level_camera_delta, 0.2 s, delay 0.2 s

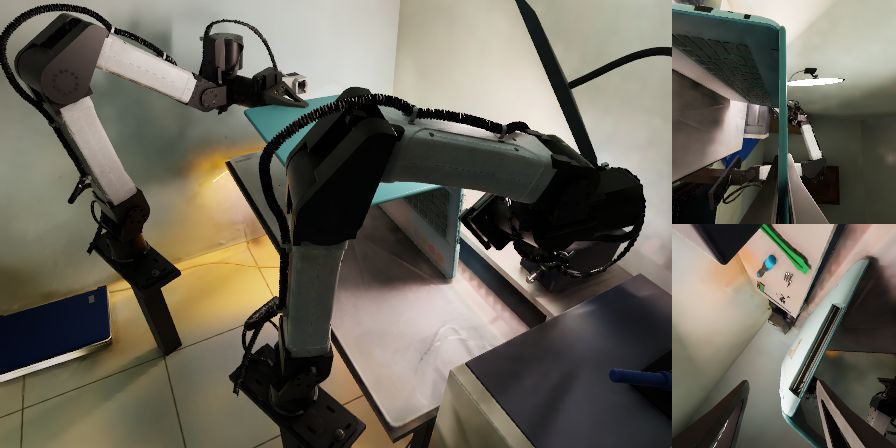R 228 418 551, -10 45 89, -72 59 -38, 69. L -66 384 795, 90 5 -43, 6 -100 2, 6. Camera 632, 0 65 76, 100 0 0

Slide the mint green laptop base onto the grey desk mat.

R492536492487502519501 L498505500497501502494
